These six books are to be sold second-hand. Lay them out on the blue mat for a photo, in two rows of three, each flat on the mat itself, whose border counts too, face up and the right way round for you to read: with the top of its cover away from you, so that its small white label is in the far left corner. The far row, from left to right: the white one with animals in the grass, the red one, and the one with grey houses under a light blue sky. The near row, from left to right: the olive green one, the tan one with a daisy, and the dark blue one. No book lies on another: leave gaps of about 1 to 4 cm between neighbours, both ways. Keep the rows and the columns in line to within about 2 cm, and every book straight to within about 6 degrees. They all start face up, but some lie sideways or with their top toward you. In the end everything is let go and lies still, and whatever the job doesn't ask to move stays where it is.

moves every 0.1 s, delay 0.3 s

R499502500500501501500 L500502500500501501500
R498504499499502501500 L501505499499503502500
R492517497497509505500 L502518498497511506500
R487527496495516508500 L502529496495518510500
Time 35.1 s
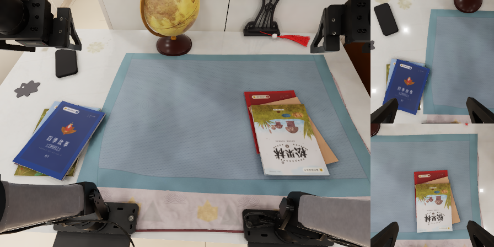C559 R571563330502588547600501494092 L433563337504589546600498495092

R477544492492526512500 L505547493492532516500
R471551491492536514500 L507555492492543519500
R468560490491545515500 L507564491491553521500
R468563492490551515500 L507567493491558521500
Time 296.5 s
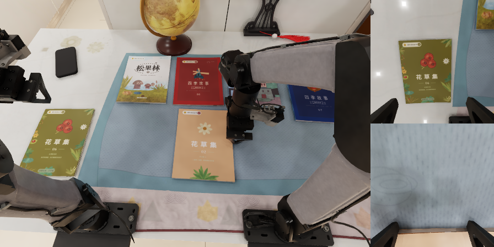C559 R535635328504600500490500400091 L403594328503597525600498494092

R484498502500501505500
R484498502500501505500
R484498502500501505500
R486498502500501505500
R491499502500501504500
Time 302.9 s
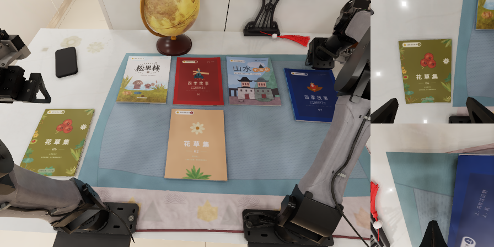C559 R612634394505590543490544411000 L403594328503597525600498494092

R499504499
R499504499
R499504499
R499503499
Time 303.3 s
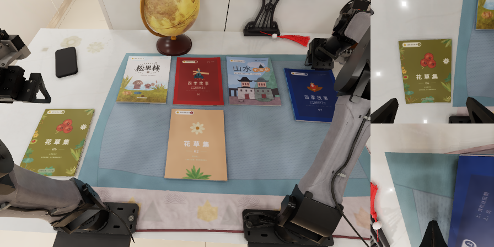C559 R612634394505590544490544411000 L403594328503597525600498494092

R499502499
hold
hold
hold
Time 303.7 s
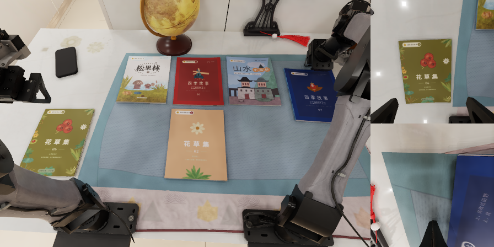C559 R612635394504590543490543410000 L403594328503597525600498494092

hold
R499499498
R499499497499500501500
R498499491
R496499485496500501500
R496500480495500501500
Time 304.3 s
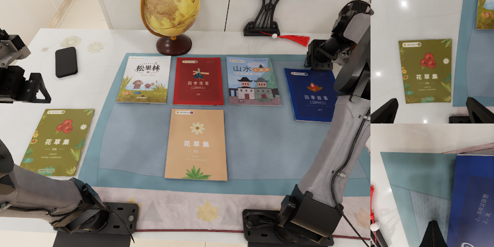C559 R612636394505590543490544411000 L403594328503597525600498494092

R496499476494500501500
R496499471492500501500
R496500467491500502500
R496499466490500502500
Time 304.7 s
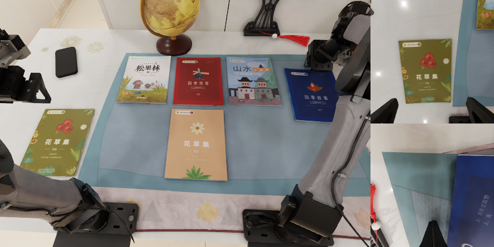C559 R612636394505589545490545411000 L403594328503597525600498494092

R496500465490500502500
R496499464489500501500
R496499462489501501500
R497500461489501501500
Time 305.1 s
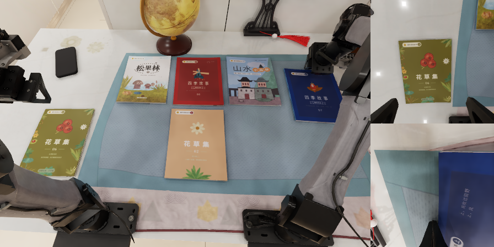C559 R611636390504590544490544411000 L403594328503597525600498494092

R497499460488501501500
R498499460488501501500
R498499460488501501500
R498499458488501501500
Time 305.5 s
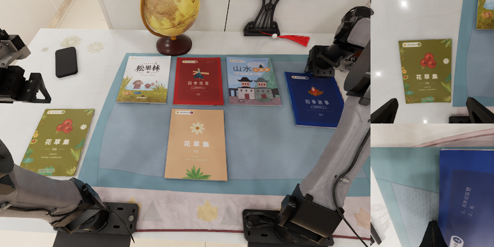C559 R610636385503591542490542410000 L403594328503597525600498494092

R498499457487501501500
R498499458487501501500
R498500458487501500500
R497499457487501500500
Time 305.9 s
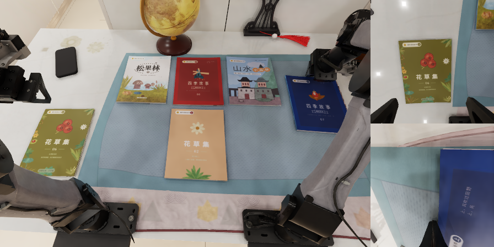C559 R609636380502592540490540409000 L403594328503597525600498494092

R497499456487502500500
R497499456487502501500
R498499456487501501500
R498499456487501501500
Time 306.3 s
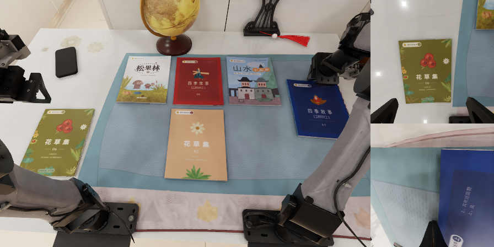C559 R609636375502593538490538408000 L403594328503597525600498494092

R497499456487501501500
R496499456487501500500
R496499456487501500500
R496499456487501500500
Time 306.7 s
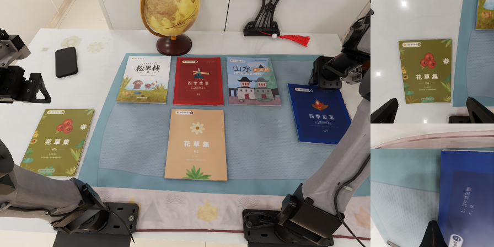C559 R609636370502593536490536407000 L403594328503597525600498494092

R496499456487501501500
R496499456487501501500
R496499456487501501500
R496499455487501501500
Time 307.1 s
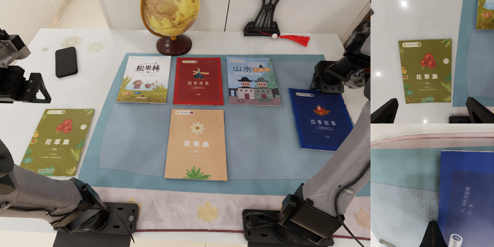C559 R608636365502594533490533406000 L403594328503597525600498494092

R495499455487501501500
R495499455487501501500
R495499455487501501500
R495499456488501501500
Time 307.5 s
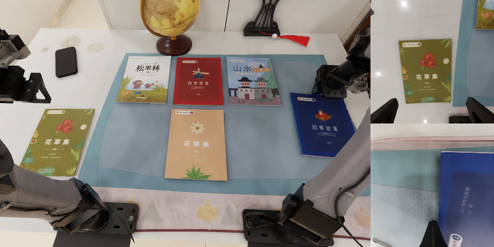C559 R608636360502595531490531406000 L403594328503597525600498494092

R494499457488501501500
R494499461488500501500
R495499463488500501500
R495499464488500501500
